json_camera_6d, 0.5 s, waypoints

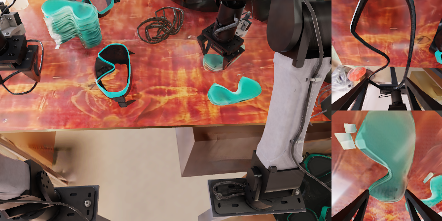R 152 -159 711, -3 50 87, 67 65 -35, 76. L -329 -74 519, -3 50 87, 100 -6 7, 79. Camera 558, 3 -49 -87
{"right": {"position": [0.152, -0.159, 0.711], "rotation": [0.742, -0.572, 0.351, 0.670, 0.653, -0.352], "gripper": 0.076}, "left": {"position": [-0.329, -0.074, 0.519], "rotation": [-0.085, -0.864, 0.496, 0.996, -0.057, 0.070], "gripper": 0.079}}

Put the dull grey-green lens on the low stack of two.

{"right": {"position": [0.152, -0.157, 0.711], "rotation": [0.743, -0.569, 0.352, 0.669, 0.655, -0.351], "gripper": 0.092}, "left": {"position": [-0.329, -0.074, 0.519], "rotation": [-0.082, -0.866, 0.492, 0.995, -0.048, 0.082], "gripper": 0.074}}
